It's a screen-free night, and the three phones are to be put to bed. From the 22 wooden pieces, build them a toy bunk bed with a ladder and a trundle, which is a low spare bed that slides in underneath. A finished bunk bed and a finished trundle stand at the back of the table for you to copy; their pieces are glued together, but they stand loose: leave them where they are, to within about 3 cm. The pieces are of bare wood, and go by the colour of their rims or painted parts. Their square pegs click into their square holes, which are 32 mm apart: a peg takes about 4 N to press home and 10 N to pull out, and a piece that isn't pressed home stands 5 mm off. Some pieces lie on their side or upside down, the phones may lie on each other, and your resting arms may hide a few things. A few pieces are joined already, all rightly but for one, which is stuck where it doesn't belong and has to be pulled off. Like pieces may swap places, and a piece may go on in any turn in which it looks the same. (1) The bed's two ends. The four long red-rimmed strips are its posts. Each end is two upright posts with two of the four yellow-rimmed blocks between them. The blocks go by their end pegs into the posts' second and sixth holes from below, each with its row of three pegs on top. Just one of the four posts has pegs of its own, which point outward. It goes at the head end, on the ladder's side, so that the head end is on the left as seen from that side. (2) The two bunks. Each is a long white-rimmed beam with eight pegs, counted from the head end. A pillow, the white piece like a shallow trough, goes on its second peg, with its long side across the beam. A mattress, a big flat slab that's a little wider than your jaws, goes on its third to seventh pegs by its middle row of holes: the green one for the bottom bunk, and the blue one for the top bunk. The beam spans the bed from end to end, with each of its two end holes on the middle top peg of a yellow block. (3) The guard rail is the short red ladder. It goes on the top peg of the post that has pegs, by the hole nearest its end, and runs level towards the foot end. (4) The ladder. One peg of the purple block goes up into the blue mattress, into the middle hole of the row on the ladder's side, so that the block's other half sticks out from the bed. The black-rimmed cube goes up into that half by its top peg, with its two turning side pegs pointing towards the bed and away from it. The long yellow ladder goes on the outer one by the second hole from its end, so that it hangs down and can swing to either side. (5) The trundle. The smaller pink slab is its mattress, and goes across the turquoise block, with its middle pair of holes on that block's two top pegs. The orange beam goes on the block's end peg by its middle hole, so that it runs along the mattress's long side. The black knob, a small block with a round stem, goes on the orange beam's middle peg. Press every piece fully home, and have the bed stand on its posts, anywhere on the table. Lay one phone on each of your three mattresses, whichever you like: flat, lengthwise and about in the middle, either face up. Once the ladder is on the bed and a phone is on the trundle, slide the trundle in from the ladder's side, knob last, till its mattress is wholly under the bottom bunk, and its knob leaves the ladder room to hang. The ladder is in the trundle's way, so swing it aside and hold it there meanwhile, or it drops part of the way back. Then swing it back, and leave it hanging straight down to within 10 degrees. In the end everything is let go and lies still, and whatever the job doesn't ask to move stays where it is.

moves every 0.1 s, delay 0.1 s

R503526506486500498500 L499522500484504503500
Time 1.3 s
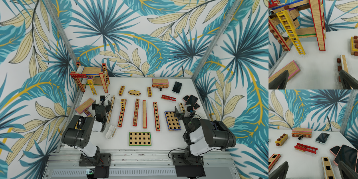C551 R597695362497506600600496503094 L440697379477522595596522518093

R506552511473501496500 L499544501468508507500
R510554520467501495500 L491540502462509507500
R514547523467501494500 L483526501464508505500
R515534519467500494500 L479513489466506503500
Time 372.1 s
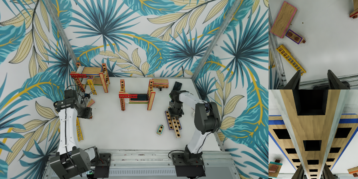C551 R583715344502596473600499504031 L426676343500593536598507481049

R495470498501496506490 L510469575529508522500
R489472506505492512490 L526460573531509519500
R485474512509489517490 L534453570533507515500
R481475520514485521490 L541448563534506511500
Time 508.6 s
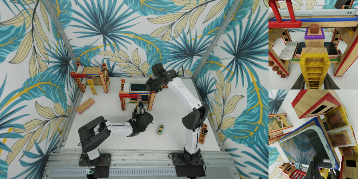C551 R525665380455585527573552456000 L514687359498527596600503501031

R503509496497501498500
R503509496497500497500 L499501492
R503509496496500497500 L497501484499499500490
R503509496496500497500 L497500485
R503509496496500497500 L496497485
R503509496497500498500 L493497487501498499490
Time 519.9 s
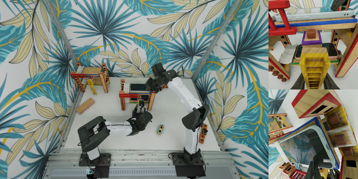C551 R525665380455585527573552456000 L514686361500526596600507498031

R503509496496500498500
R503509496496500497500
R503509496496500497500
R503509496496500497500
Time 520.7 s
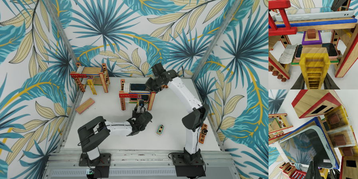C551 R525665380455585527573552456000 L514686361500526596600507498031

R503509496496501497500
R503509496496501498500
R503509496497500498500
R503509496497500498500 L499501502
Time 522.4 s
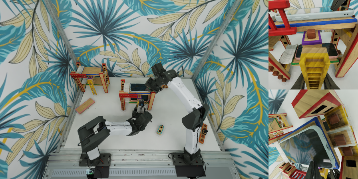C551 R525665380455585527573552456000 L514686361500526596600508498031

R503509495497500498500 L500501503
R503509496496500498500 L500501503
R503509496496500497500 L500501503
R505516494494501495500 L499500504
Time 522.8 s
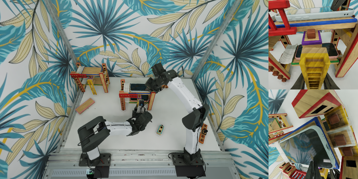C551 R525665380455585527573552456000 L514686361500526596600508498031

R507523491491502493500 L499498505501499499490
R509529490489502491500 L498497507501498499490
R511534488487502490500 L497497507501498498490
R511534487487502490500 L498497506501498498490
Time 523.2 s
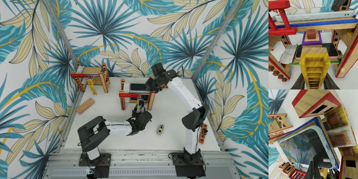C551 R525665380455585527573552456000 L514686362500526596600508498031

R511533487487502490500 L498497505501498498490
R509529488489502491500 L499497504
R508525489490502493500 L500498503501499499490
R507523490491502493500 L501499502
R506520491492502494500 L501499502
R505517492493502495500 L501500501500499500490
R504515493494502496500 L502500500
R503512494495502497500 L502500500
R503512494495502497500 L502500500
R503512494495501497500 L502500500
R503512494495501497500 L502500500
R503512494495502497500 L502500500
R503512494495502497500 L502500500
R503512494495502497500 L502500500
R503512494495501497500 L502500500
R503512494495501497500 L502500500
R503512494495501497500 L502500500
R503512494495502497500 L502500500
R503512494495502497500 L502500500
R503512494495501497500 L502500500
R503512494495501497500 L502500500
R503512494495502497500 L502500500
R503512494495502497500 L502500500
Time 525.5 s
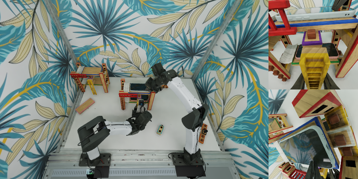C551 R525665380455585527573552456000 L514686362500527596600508498031

R503512494495501497500
R503512494495501497500
R503512494495502497500
R503512494495501497500
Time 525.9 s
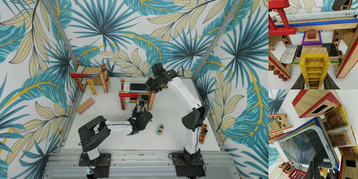C551 R525665380455585527573552456000 L514686362498526596600508499031

R503512494495501497500
R503512494495502497500 L499501490500500497490
R503512494495502497500 L496502482499499496490
R503512494495501497500 L496503482499499496490
R503512494495501497500 L495504477498501498490
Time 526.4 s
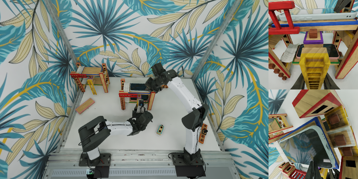C551 R525665380455585527573552456000 L512685361495525597600503504031

R503512494495501497500 L497507473497503499490
R503512494495501497500 L499510470496505500490
R503512494495501497500 L500511476496505502490
R503512494495501497500 L500512479496506503490
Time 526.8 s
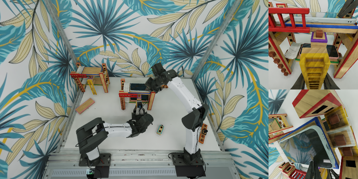C551 R525665380455585527573552456000 L512684356495524597600498506031

R503512494495501497500 L501511480496506503490
R503512494495501497500 L502510478496507503490
R503512494495501497500 L504509478496508503490
R503512494495501497500 L503509478496508503490
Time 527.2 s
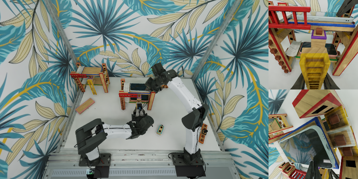C551 R525665380455585527573552456000 L512684354496524597600497505031

R503512494495501497500 L502510479496508504490
R503512494495501497500 L501511482496507504490
R503512494495501497500 L501512485496507504490
R503512494495501497500 L500512486496506505490
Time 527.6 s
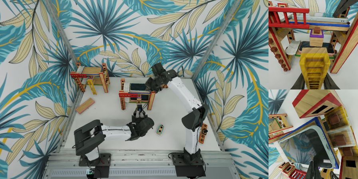C551 R525665380455585527573552456000 L513683352498524597600496503031

R503512494495501497500 L500512487496506505490
R503512494495501497500 L501511487496506504490
R503512494495501497500 L501511487496506504490
R503512494495501497500 L502510489496506504490
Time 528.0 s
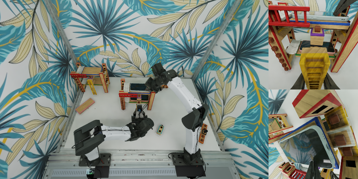C551 R525665380455585527573552456000 L512685350498524597600498502031

R503512494495501497500 L502507494497505503490
R503512494495501497500 L502505497498503501490
R503512494495501497500 L502503499
R503512494495501497500 L502501499
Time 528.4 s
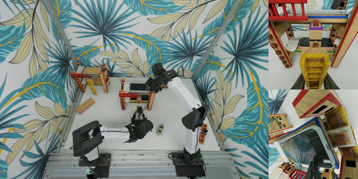C551 R525665380455585527573552456000 L512686349501527596600500499031

R503512494495501497500
R503512494495501497500
R503512494495501497500
R503512494495501497500
R503512494495501497500 L500499506500501507490
R503512494495501497500 L501498512501501514490
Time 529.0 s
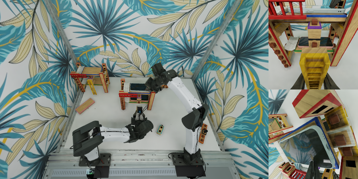C551 R525665380455585527573552456000 L513686349502527596600501498031

R503512494495501497500 L502498516501501516490
R503512494495501497500 L503497519501501515490
R503512494495501497500 L505497521501500510490
R503512494495501497500 L506497520501500506490
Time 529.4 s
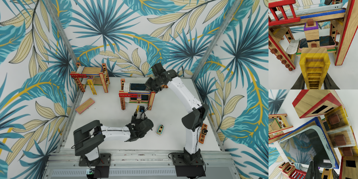C551 R525665380455585527573552456000 L512686352500527596599517496031

R503512494495501497500 L507497518502500503490
R503512494495501497500 L505497517
R503512494495501497500 L503497517501499500490
R503512494495501497500 L502497517501498499490
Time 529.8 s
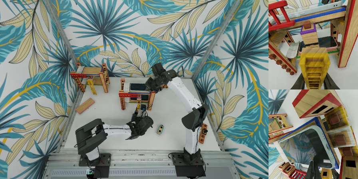C551 R525665380455585527573552456000 L513687355499527596598521495031

R503512494495501497500 L502497516501497498490
R503512494495501497500 L503498513501498498490
R503512494495501497500 L503498510
R503512494495501497500 L504497509
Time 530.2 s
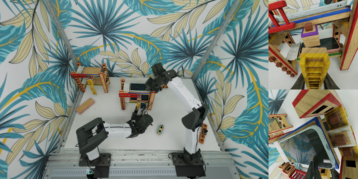C551 R525665380455585527573552456000 L512687357498527596598521496031

R503512494495501497500 L503497509
R503512494495501497500 L503497508
R503512494495501497500 L503497508502498498490
R503512494495501497500 L503498507
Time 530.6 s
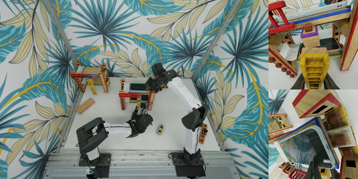C551 R525665380455585527573552456000 L513686358498526596598521497031

R503512494495501497500 L502498504
R503512494495501497500 L500498502
R503512494495501497500 L499498501
R503512494495501497500
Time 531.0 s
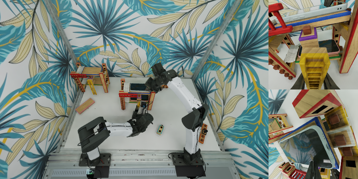C551 R525665380455585527573552456000 L514686359498526597598519497031

R503512494495501497500
R503512494495501497500
R503512494495501497500
R503512494495501497500 L499500503
R503512494495501497500 L498500505
R503512494495501497500 L498500505
R503512494495501497500 L500500503
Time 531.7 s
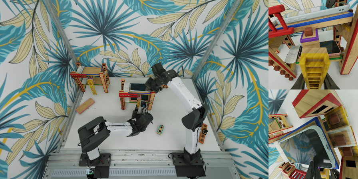C551 R525665380455585527573552456000 L513686360496525597598520499031

R503512494495501497500 L502501501
R503512494495501497500 L502501500
R503512494495501497500 L502502500
R503512494495501497500 L502502500
R503512494495501497500 L502502500
R503512494495501497500 L502501499
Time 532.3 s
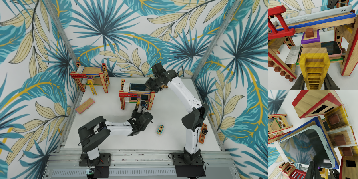C551 R525665380455585527573552456000 L513686360496525597598520499031

R503512494495501497500
R503512494495501497500
R503512494495501497500
R503512494495501497500
R503512494495501497500
R503512494495501497500
R503512494495501497500 L501500501
R503512494495501497500 L500500503
R503512494495501497500 L500500503
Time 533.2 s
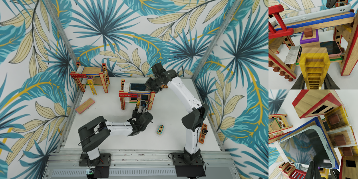C551 R525665380455585527573552456000 L513686361497525597598519498031

R503512494495501497500 L500501502
R503512494495501497500 L499501502
R503512494495501497500 L499501502
R503512494495501497500 L498501502
R503512494495501497500 L498501502
R503512494495501497500
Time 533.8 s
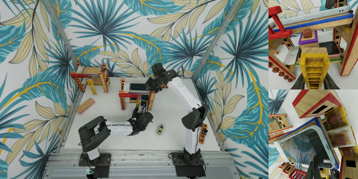C551 R525665380455585527573552456000 L513686361497525597598520498031

R503512494495501497500
R503512494495501497500
R503512494495501497500
R503512494495501497500
R503512494495501497500
R503512494495501497500
R503512494495501497500 L500502500
R503512494495501497500 L500502500
R503512494495501497500
R503512494495501497500
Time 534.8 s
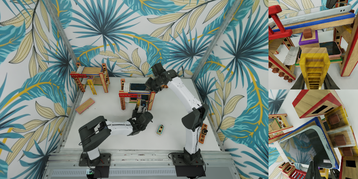C551 R525665380455585527573552456000 L513686361497525597598519498031

R503512494495501497500
R503512494495501497500
R503512494495501497500
R503512494495501497500
R503512494495501497500
R503512494495501497500
R503512494495501497500
R503512494495501497500
R503512494495501497500
R503512494495501497500
R503512494495501497500
R503512494495501497500 L499501501
R503512494495501497500 L499501503
R503512494495501497500 L499501503
R503512494495501497500 L500501502
R503512494495501497500 L499501500
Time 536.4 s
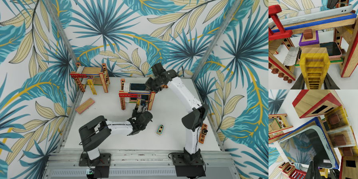C551 R525665380455585527573552456000 L513686362497525597598519498031

R503512494495501497500 L499501500
R503512494495501497500
R503512494495501497500
R503512494495501497500
R503512494495501497500
R503512494495501497500
R503512494495501497500
R503512494495501497500
R503512494495501497500
R503512494495501497500
R506521491492502494500 L498499505
R509527490490503492500 L498497509500499499490
R511532488488504490500 L497496511
